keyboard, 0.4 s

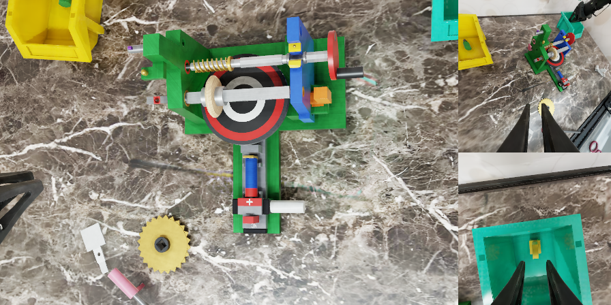R 99 622 292, 7 90 43, 99 0 -15, 33. L -406 490 7, 52 71 48, 83 -27 -49, 18. Camera 692, -31 95 8, 95 32 0

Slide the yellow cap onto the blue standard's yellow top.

R> d3 f14 w8 i1 q2 L> x1
